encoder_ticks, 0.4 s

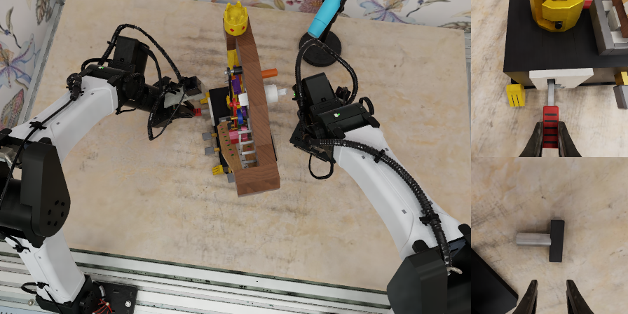R joints 26 117 91 -54 10 46, 397 -142 63, 23 -8 -97, -35 -94 -1, 29. L joints -5 124 88 -38 39 64, 444 154 42, 15 -65 -75, -97 -25 3, 15. Camera 159 1 764, 25 4 -97, 13 -99 -1
2341,3381,3083,1433,2157,2566,29,1989,3463,3047,1615,2496,2774,15

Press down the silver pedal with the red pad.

2341,3381,3083,1433,2157,2566,29,1992,3453,3017,1657,2500,2776,0
